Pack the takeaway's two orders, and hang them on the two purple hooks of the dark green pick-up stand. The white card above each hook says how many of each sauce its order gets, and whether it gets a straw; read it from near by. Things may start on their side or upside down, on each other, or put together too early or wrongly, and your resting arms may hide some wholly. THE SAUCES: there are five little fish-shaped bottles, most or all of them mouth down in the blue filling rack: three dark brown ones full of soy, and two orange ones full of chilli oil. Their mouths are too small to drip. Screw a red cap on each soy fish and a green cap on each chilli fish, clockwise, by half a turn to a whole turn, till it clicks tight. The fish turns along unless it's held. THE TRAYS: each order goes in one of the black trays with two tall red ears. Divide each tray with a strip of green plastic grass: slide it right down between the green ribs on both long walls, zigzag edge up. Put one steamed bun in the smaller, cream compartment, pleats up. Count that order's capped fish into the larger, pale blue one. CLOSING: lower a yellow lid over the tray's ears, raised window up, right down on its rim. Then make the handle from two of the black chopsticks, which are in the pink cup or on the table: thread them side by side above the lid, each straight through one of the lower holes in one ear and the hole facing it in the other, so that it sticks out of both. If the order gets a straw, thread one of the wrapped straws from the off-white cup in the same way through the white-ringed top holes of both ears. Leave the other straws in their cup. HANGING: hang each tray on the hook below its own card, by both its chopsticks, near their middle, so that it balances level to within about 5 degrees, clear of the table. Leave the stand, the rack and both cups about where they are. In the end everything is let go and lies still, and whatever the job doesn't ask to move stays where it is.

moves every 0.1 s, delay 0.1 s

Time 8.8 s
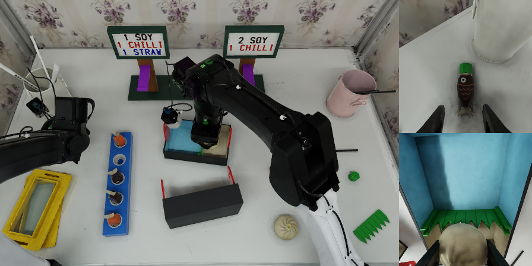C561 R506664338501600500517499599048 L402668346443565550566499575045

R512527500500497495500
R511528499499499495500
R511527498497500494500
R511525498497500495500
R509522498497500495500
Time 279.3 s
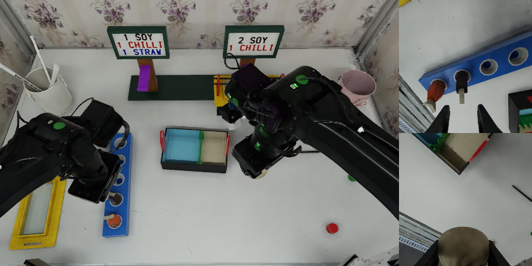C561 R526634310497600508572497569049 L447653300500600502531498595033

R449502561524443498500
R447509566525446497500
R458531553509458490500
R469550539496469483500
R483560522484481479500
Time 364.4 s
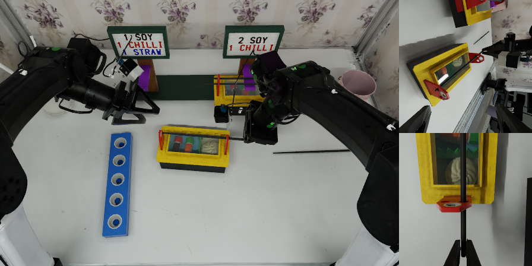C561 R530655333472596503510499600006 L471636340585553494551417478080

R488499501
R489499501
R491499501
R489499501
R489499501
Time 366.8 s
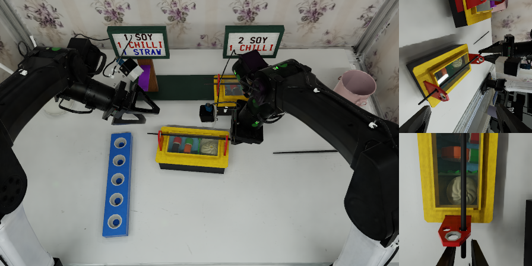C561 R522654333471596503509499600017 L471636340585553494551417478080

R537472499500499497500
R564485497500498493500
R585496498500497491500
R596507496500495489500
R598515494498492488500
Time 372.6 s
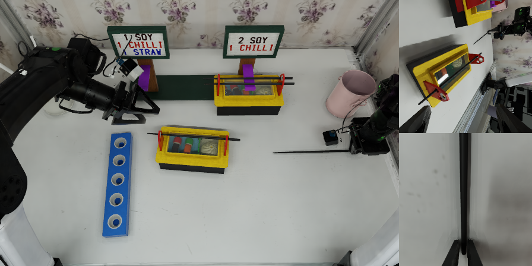C561 R610677334499600502497498600006 L471636340585553494551417478080

R499500500500500500495
R499500500500500500495
R499500500500500500495
R500491500
R500483500
R497465498503501500495
R494448498507501499495
R483438494520503497495
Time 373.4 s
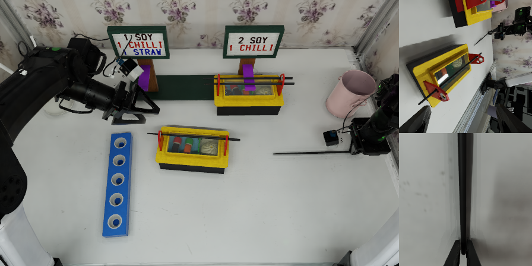C561 R609673333499600501497499600006 L471636340585553494551417478080

R473435491531505496495
R461449486540506497495
R457462494546506499495
R459475501550506502495
R462478508553506503495
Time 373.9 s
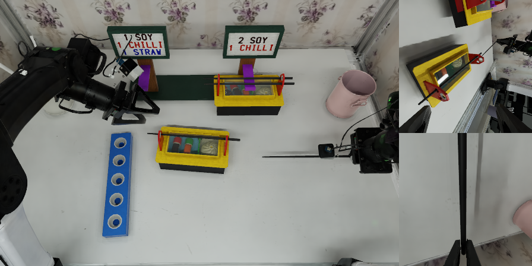C561 R594660320504592539501461592006 L471636340585553494551417478080

R468479516547505503495
R473478522540504503495
R482475528529504503495
R487477526521504502495
R495476522515504501495
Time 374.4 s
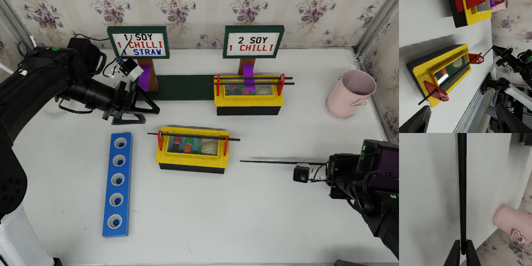C561 R582662319502573568504432573006 L471636340584553494551417478080

R500479517512504500495
R502483513510504500495
R502484512509503500495
R501485511508502500495
R501484511508502500495
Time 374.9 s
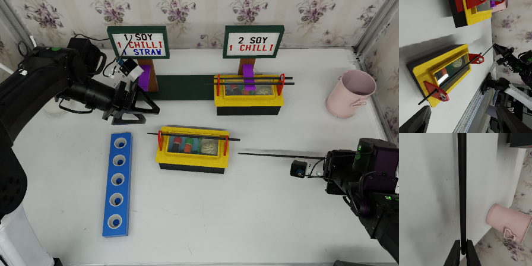C561 R582660321504570571506429570006 L471636340584553494551417478080

R500486509507501500495
R500488507505501500495
R500491504504500500495
R500495503
R500497502
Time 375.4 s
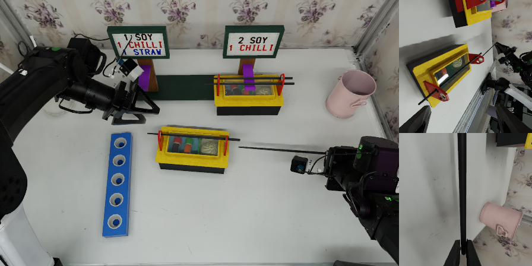C561 R582657323505566575506425566006 L471636340584553494551417478080

hold
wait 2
R498500498500501500495
R495500496501502500495
R492500493501503501495
R492502491501504501495
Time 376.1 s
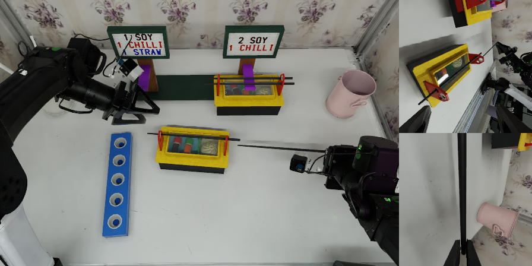C561 R580655324505563577506423563006 L471636340584553494551417478080

R494507489500505501495
R497510488498505500495
R497510491498504500495
R497509495497503500495
R497510495496502500495
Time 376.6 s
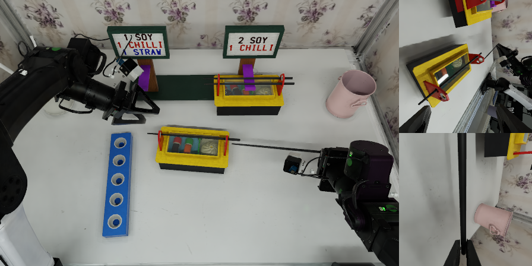C561 R577654323505561579508421561006 L471636340584553494551417478080

R498510496496502500495
R499508497496501500495
R500508497497501499495
R500506498497501499495
R500505498
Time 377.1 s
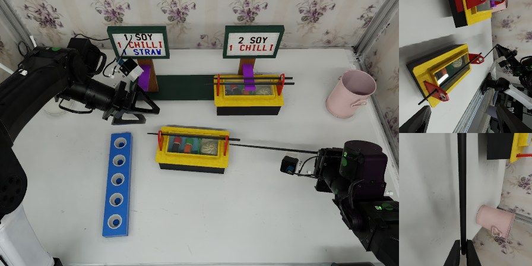C561 R576655322506562578508422562006 L471636340584553494551417478080

R501505498
R501504498
R501504498
R501504498
R501503498
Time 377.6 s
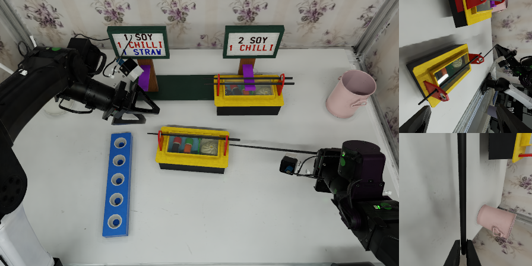C561 R576656322506563577509423563006 L471636340584553494551417478080

R500502498
R500501499
hold
hold
hold
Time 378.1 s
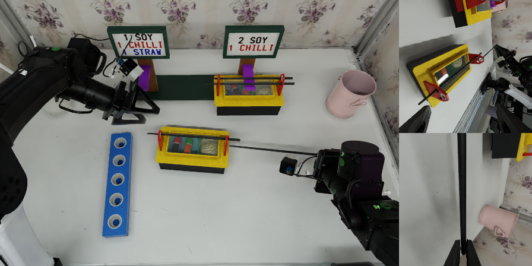C561 R576656322507564576509423564006 L471636340584553494551417478080

hold
R499499501
R498499502
R497499503500499500495
R495498505500498500495
R495497506
R494496506500498500495
R494496506
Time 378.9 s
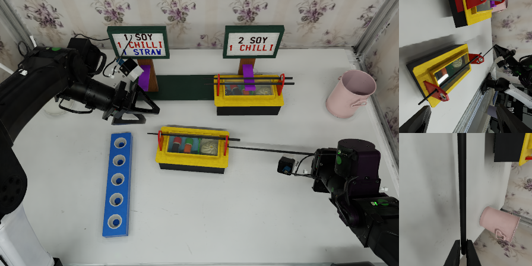C561 R575657323506566575507425565006 L471636340584553494551417478080

R494495507500498501495
R494497506
R495498504500498501495
R495499502
R496498502
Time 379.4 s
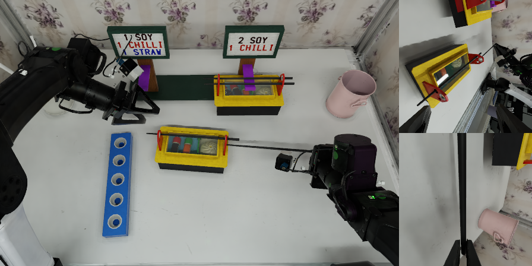C561 R573657324505566575507425566006 L471636340584553494551417478080

R497498502
R498498502
R498498501
R498498501
R498498501
R499498501
hold
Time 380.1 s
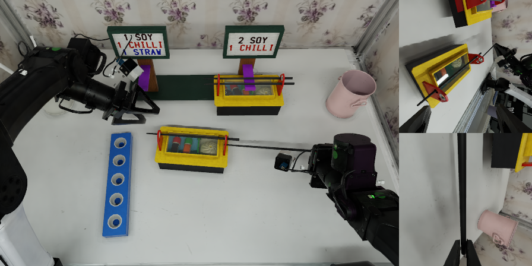C561 R573656325504566575507425566006 L471636340584553494551417478080

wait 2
R496500500
R492499500500501499495
R482499500501502499495
R476498501501504500495
R471499501500505500495
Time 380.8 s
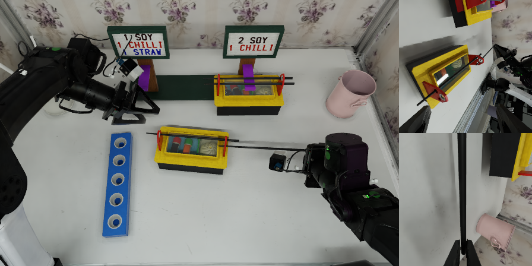C561 R566656325502566575504425566006 L471636340584553494551417478080

R470499503500506500495
R469499503500507500495
R469499503501507500495
R470499503501507500495
R472499503501507500495
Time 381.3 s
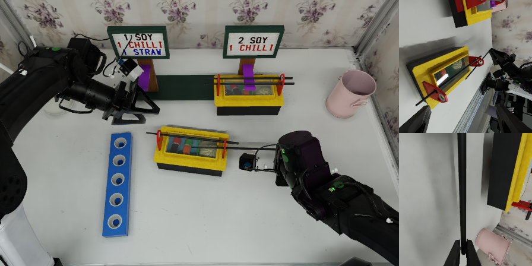C561 R549656326500567574503426567006 L471636340584553494551417478080

R484498503502507500495
R488499503502507500495
R490499503502507499495
R489498503502506499495
R490499503502505499495
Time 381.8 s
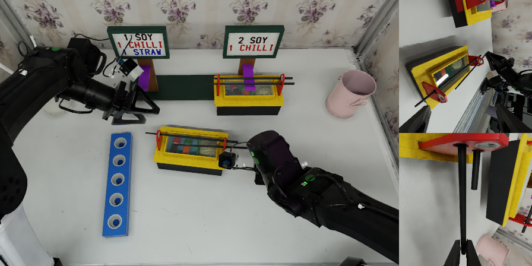C561 R539656327501567574505426567006 L471636340584553494551417478080

R494499502502504499495
R494500503502504498495
R495499502501503498495
R496500502501503498495
R498500502501503498495
